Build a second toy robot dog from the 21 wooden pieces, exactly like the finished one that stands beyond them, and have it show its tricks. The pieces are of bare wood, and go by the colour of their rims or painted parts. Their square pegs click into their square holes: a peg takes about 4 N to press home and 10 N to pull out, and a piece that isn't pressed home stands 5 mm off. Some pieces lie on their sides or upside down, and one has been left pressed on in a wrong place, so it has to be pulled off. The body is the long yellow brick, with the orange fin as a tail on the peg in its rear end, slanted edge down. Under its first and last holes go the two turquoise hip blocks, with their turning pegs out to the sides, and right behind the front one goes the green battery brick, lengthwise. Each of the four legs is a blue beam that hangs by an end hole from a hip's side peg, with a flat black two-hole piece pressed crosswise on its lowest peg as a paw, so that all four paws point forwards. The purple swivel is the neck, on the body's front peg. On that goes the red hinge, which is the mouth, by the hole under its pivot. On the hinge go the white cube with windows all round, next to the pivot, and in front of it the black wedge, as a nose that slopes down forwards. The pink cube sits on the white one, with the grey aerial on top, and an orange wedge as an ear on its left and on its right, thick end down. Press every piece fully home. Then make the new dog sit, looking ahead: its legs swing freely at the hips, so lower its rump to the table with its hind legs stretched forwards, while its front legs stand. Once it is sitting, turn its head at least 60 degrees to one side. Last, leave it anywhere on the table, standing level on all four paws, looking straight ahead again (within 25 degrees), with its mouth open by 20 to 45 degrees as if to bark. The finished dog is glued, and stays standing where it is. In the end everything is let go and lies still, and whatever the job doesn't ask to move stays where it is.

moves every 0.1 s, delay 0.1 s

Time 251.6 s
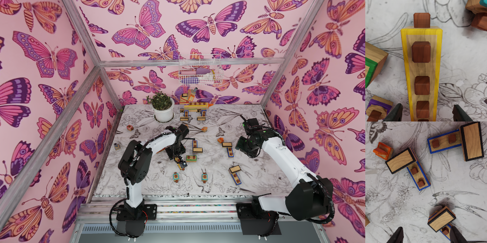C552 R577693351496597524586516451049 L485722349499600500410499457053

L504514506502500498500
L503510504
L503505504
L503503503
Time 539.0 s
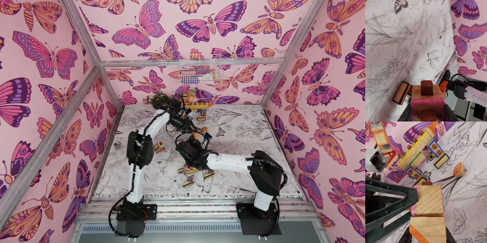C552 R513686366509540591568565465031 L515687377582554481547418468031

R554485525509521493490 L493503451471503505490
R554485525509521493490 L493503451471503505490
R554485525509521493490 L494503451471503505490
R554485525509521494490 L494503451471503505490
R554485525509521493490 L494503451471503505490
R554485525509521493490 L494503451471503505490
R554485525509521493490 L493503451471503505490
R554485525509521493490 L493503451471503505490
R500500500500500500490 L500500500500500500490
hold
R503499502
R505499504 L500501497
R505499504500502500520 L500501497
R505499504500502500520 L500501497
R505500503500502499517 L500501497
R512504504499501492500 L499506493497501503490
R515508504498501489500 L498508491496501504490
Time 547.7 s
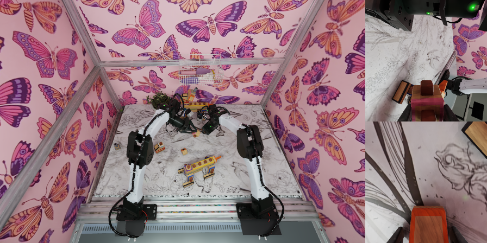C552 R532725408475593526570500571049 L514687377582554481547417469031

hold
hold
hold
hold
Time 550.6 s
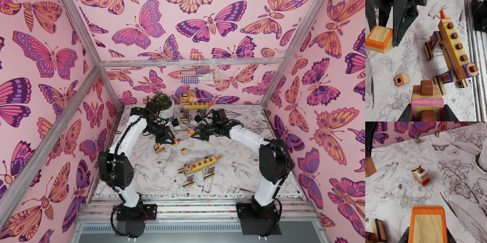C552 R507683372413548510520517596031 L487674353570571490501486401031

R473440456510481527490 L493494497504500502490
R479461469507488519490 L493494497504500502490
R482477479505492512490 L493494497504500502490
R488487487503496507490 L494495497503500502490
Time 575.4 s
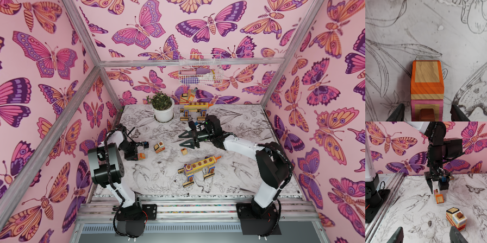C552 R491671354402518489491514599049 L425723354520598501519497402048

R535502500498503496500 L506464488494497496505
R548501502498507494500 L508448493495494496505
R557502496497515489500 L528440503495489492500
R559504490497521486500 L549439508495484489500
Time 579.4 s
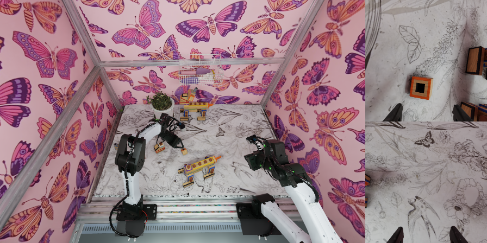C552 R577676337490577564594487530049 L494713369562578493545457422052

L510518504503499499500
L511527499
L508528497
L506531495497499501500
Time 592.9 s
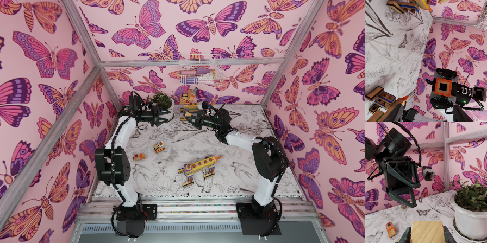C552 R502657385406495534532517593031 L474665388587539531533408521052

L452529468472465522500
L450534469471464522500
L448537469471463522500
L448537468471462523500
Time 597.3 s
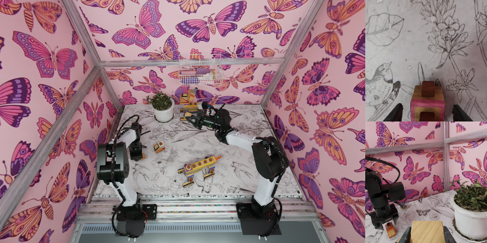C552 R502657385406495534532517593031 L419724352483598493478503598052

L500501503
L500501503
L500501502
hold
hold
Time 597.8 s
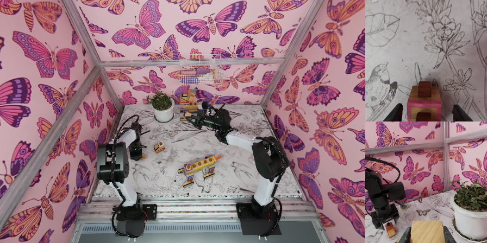C552 R502657385406495534532517593031 L419724353483598494479502598052

hold
hold
hold
hold
L500499500501500500460
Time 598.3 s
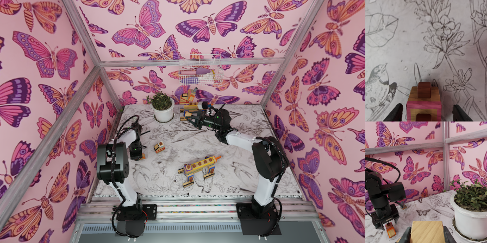C552 R502657385406495534532517593031 L419725353483598494480502598052

L500499500501500500460
L500499501501500500466
L500498501501500500470
L500498501501500500470
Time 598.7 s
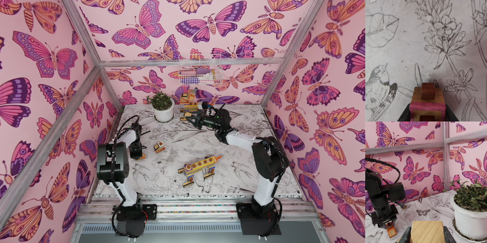C552 R502657385406495534532517593030 L419725353483598494480502598031

L500498501501500500470
R505503496495499501490 L500489499499501500490
R509506493490498501490 L500480496498502501490
R508511487479497502490 L503470505502512503490
R507515481469495502490 L506463515506522505490
R504514474460494503490 L512463524511534508490
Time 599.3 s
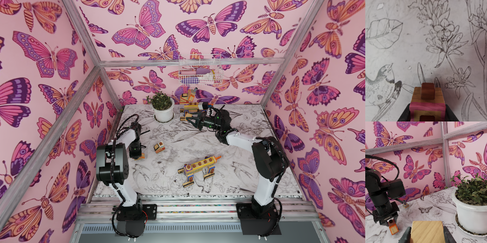C552 R503660385406498534532527591031 L419721353482598495485502599031

R503510469455493504490 L519466529512543510490
R503509467453492505490 L522470529512546512490
R502511465452492505490 L523474526512546513490
R500513464451491504490 L524476523511546516490
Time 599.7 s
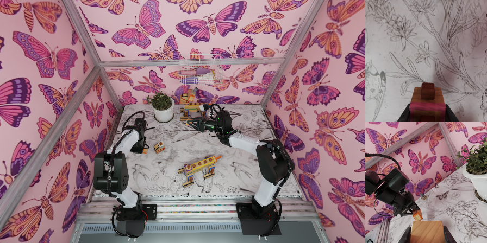C552 R504665381405507529527561574031 L425711360476596516525490596031

R500513462451491504490 L525475523511545517490
R499511462451491505490 L527472524512545519490
R500510461452491505490 L528471524513545519490
R500509462452490505490 L529470522513544521490
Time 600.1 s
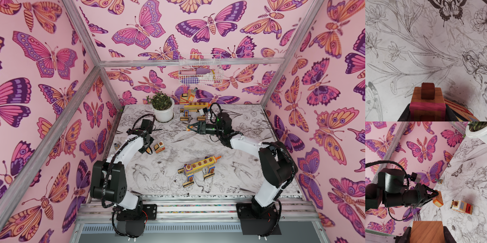C552 R504671375403514519521589541031 L434705365474590535567490574031

R500507462453490505490 L530469520514543523490
R500506462454490505490 L532468519514542524490
R500505462455491505490 L534467517515541525490
R500504466461492505490 L534466516516540526490
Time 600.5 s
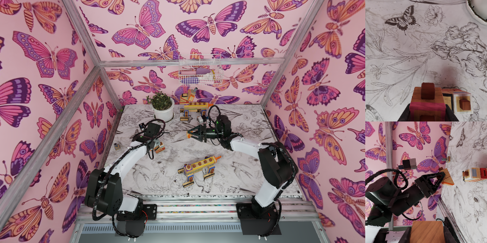C552 R504678368402516506516599498031 L445698368477581554593502537031

R500501471467493505490 L535466514516539527490
R493498478479495504490 L535466511517538528490
R486498483488496503490 L536465509518537529490
R484500485494496502490 L537465505519536530490
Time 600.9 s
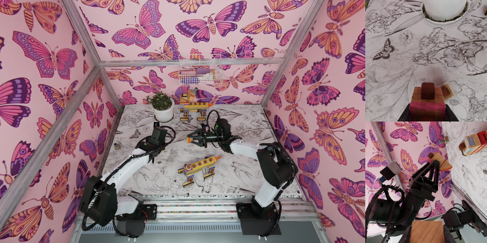C552 R503681362401514498514594469031 L456692368484570570597525498031

R487503489497496501490 L538464504519535530490
R493503494 L538464501520533530490
R497501497 L537465499520532531490
R498498498 L537467495521530532490
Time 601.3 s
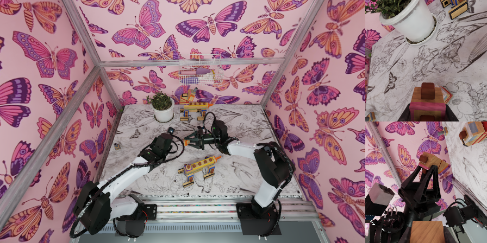C552 R499682359401513494514593465031 L468687365493557582577555468031

R498497498 L537468493522529532490
R498497498 L536470490522528532490
R498497498 L534472488522526531490
R498498498 L531474488520523526490
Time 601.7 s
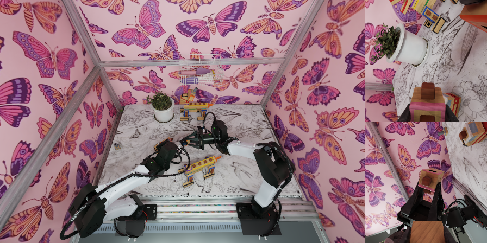C552 R499682359401513494514593465031 L479685359504544590539582458031

R499499498 L528477488518519522490
L522480491515515515490
L519482493512512509490
L515483496510508503490
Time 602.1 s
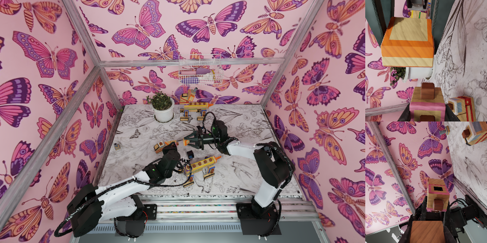C552 R498681358401512494513593466031 L486685353512537592506592462031

L513483497508505499490
L511483499507503496490
L509483501506502494490
L508484502505501493490
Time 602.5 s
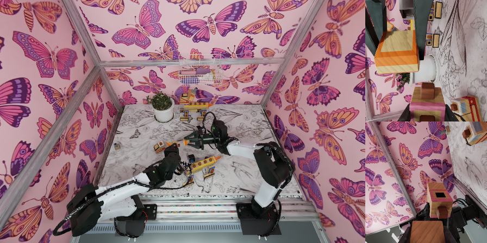C552 R498681358401512494513593466031 L487685352514535593498594465031

L508484502505501493490
L508484502505501492490
L507486502504501493490
L506488502503501494490
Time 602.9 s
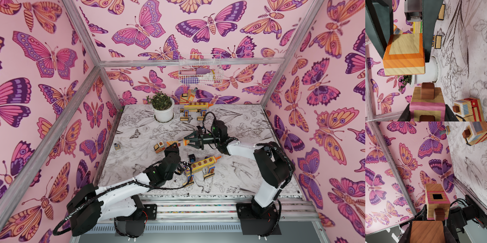C552 R498681358401512494513593466031 L488683352515532593500595467031

L504492501502501496490
L503495500
L503497500
L502499500
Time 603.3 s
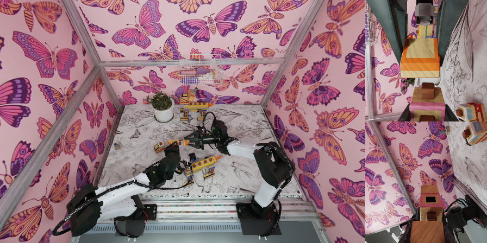C552 R498681358401512494513593466031 L489681352517529594503595470031

hold
hold
hold
hold
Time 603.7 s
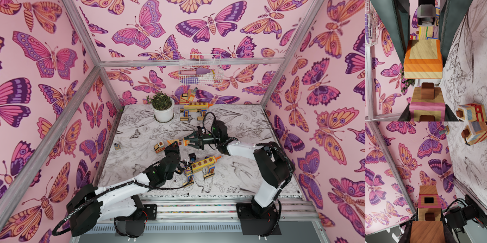C552 R499681358401512494514593466031 L489680352517529594503595470031

hold
hold
R498501499499501501490
R496502497499502502490
R495502498499503502490
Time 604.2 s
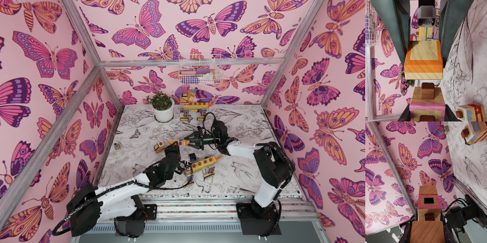C552 R498682358401512494514593465031 L489680352518529594503595470031

R495500500500503502490
R497496504501504502490
R498495505502503501490
R499496505502503501490
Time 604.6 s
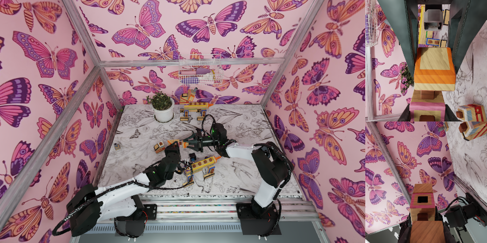C552 R497683356401511493513592464031 L489680352518529594504595470031

R499497504501503501490
R499497504501503501490
R499497504
R499498503
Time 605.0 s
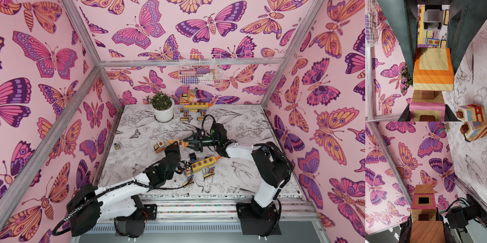C552 R497683356401511495512593464031 L489680352518529594504595470031

R500498503
R500498502
hold
hold
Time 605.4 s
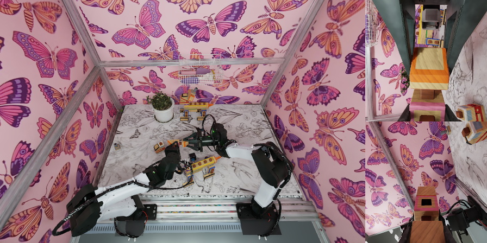C552 R497682357401510496511593464031 L489680352518529594504595470031

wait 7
R497499500
R495500500
R493500500
R491500501501501499490
R493499502
R494497503
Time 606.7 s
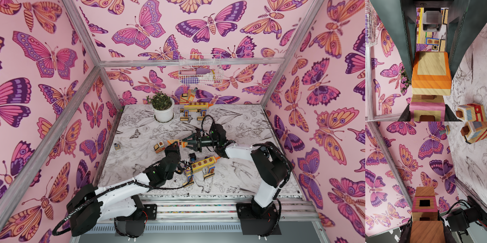C552 R496683356401511496511593464031 L489680352517529594503595470031

R496498502
R496498502
R496498502
R496498502
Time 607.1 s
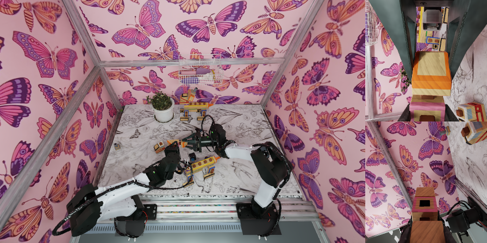C552 R496683357401511497511593464031 L489680352516529594503595470031

R496498502
R497498502
R498498501 L503500499
R499498501 L503500499
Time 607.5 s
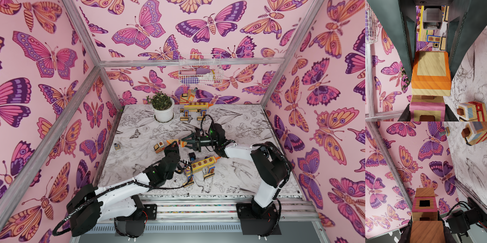C552 R495683357401512497512592464031 L488680353515529594504595470031

L504500499
L504500499
L503500499
L503500499
R507498502 L503500499
R514497504500500501490 L503500499
R514497504 L503500499
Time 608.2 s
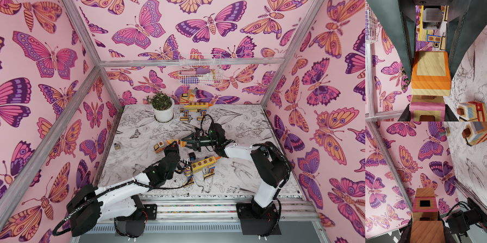C552 R495683357401512497512593464031 L488680353515529594504595470031

R511497502 L502500499
R508497499
R506497497 L496499501
R506497497 L496499501
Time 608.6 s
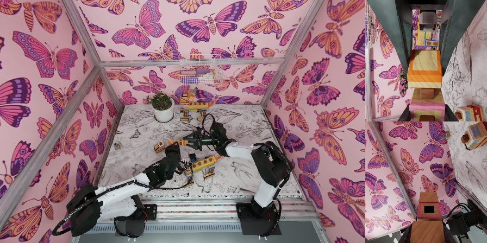C552 R497683359401512499511593464031 L490681352519530593503595469031

R506497497 L496498501
R506498497 L496499501
R505498496 L496499502
R504498496 L496499502
R503499496 L496499502
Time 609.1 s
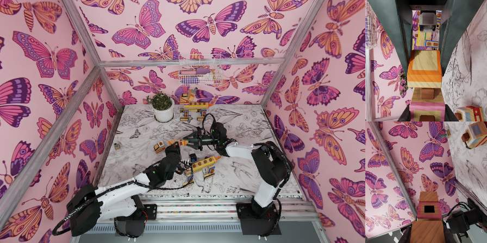C552 R497682359401511498511593465031 L490681352520530593504595469031

R502500497 L496500501
R501502499 L496500501
R501502500 L497500501
L498500501
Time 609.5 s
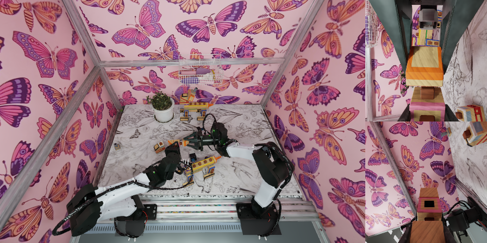C552 R498682358401511497511593465031 L490680352518529594504595470031

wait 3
R498500498
R496500496500499500490
R496500497
R497500498
R497500498
R497500498
R497500498
R497500498
R497500499
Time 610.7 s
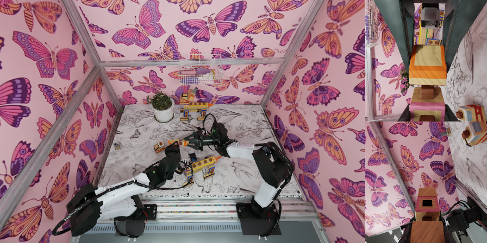C552 R498682358401511497511593465031 L490680352518529594504595470031

hold
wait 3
R497500501
R495500501
R493501501
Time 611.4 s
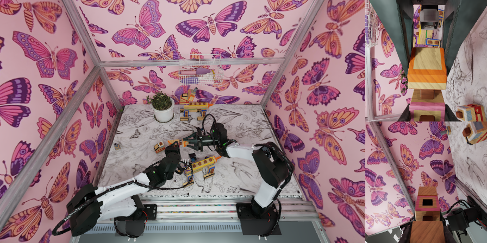C552 R497682357401511496511593465031 L490680352518529594504595470031

R492501502
R494501504
R495501505
R495501504
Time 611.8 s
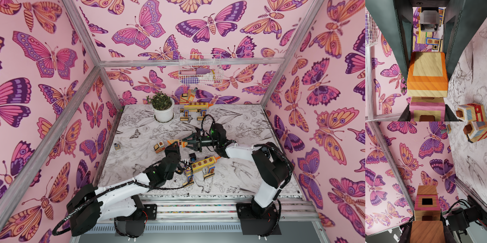C552 R496682356401511496511593465031 L489680352517529594503595470031

R495501504
R496501504
R496501504
R496501504
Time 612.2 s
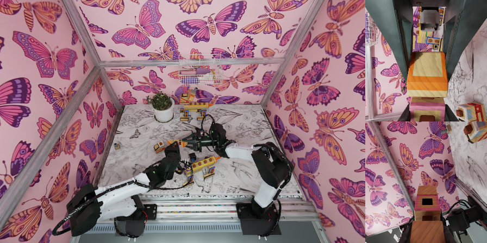C552 R496682356401511496511593465031 L489680352517529594503595470031

R497501503
R498501501 L502500499
L503500499
L503500499
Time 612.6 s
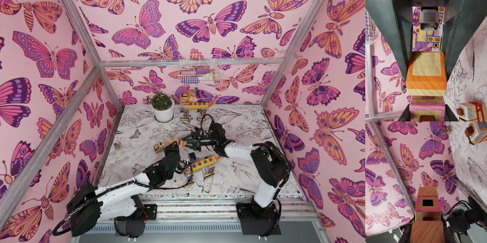C552 R495682357401510496511593465031 L488680353515529594503595470031

L503500499
L503500499
R507500502500501500490 L502500499
R514500504 L502500499
R514500504 L502500499
R512500502
R509501499
R508501498 L497500501
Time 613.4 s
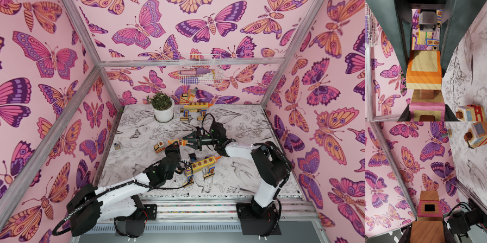C552 R496682359401510498511593465031 L490680352518530594504595469031

R508500498 L497500501
R508500498 L497500501
R507500497 L497500501
R506500496 L497500501
R504497496 L497501501
R502495497 L497501501
